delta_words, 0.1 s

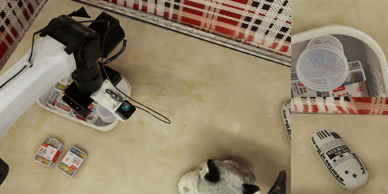R 346 677 91, 39 22 90, 92 -5 -39, 90. L -123 657 290, 2 100 -3, -62 -2 -79, 75. Camera 787, -1 91 41, 100 1 0

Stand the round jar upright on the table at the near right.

R right 0 L right 2 up 2 away 5 cw 2 close 1
